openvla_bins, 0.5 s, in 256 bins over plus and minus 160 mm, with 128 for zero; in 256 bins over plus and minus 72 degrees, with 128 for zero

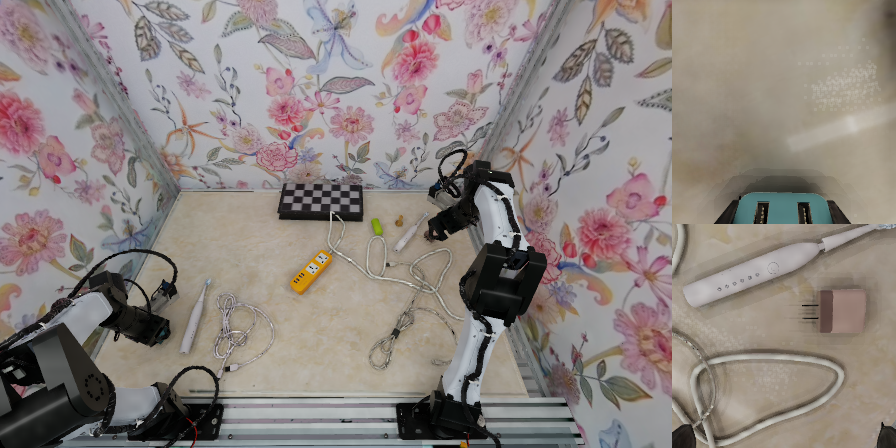R 322 18 838, -13 44 89, 86 -39 32, 91. L -477 293 759, 5 54 84, 94 27 -23, 41. Camera 796, 1 -63 -77

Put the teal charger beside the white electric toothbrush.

128 128 128 128 128 128 255 130 131 131 127 128 128 179
